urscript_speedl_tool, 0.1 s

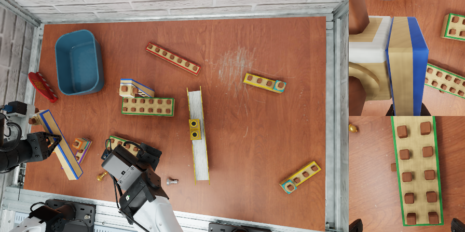R -212 605 -96, -38 92 5, 41 12 91, 93. L -425 483 -12, 4 97 26, 99 -7 11, 20. Camera 696, -16 98 10, 99 17 0

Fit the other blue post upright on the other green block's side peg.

speedl(in_tool([-0.018, -0.037, -0.070, 0.15, 0.24, 0.27]), a=5) # right
rq_move(0) # right
speedl(in_tool([-0.041, 0.096, -0.035, -0.42, 0.11, 0.03]), a=5) # left
rq_move(255) # left
